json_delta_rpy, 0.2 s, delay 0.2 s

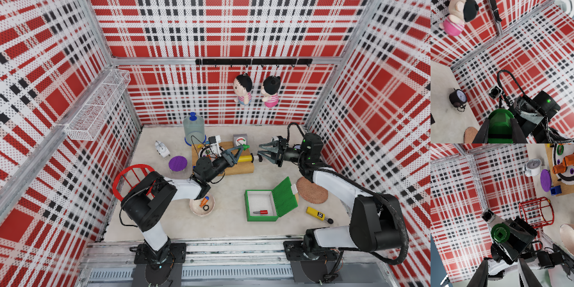R 323 -117 268, 29 96 -7, -24 0 -97, 31. L 333 -25 269, 58 -78 23, -54 -16 83, 21. Camera -140 91 837, 66 -2 -75, -2 -100 1

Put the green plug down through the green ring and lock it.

{"right": {"position": {"x": 6.3, "y": 17.3, "z": -15.1}, "rotation": {"roll": -3.2, "pitch": 3.1, "yaw": -3.0}, "grip": 0.34}, "left": {"position": {"x": 18.3, "y": 0.2, "z": 4.1}, "rotation": {"roll": 4.8, "pitch": 2.4, "yaw": 2.9}, "grip": 0.11}}
